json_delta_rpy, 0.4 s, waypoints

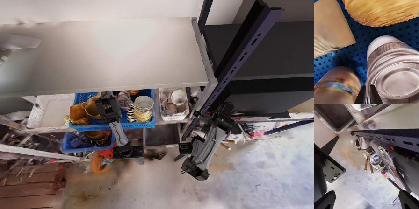R 105 -289 223, 30 -13 -95, 76 -56 32, 92. L 390 304 150, 1 0 -100, -34 -94 0, 7. Camera -148 40 1003, 46 -3 -89, -6 -100 0

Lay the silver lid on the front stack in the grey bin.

{"right": {"position": {"x": 1.0, "y": 2.0, "z": -0.3}, "rotation": {"roll": 0.1, "pitch": -0.3, "yaw": 0.0}}, "left": {"position": {"x": -2.8, "y": 1.7, "z": -0.3}, "rotation": {"roll": -0.3, "pitch": 0.7, "yaw": 0.4}, "grip": 0.00}}
